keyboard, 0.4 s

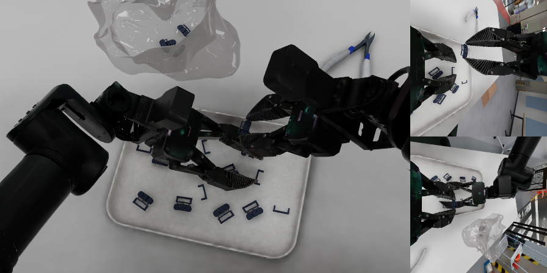R 13 747 314, -62 74 26, 35 -3 94, 27. L 19 832 279, 83 51 -21, -27 3 -96, 36. Camera 852, -7 92 37, 100 7 0

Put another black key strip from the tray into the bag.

R> a22 r20 w36 i2 e2 j3 x11 L> a7 r13 s6 i10 q1 j2
